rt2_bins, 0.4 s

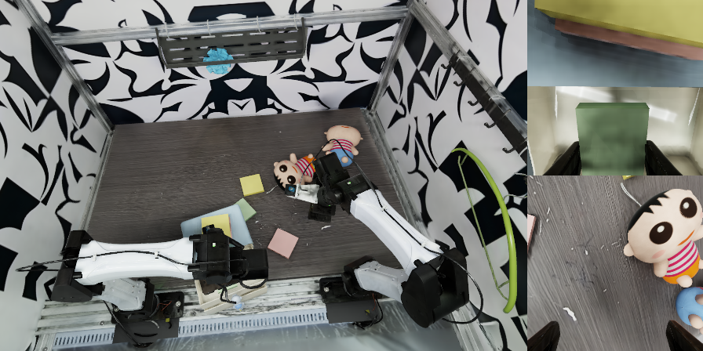R 242 -217 136, 42 14 -90, 89 -24 38, 87. L 28 64 163, 17 7 -98, 27 -96 -3, 49. Camera -170 -38 909, 55 -3 -83, -8 -100 -2

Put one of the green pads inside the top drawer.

0 128 128 128 128 128 128 1 126 127 108 128 128 128 154
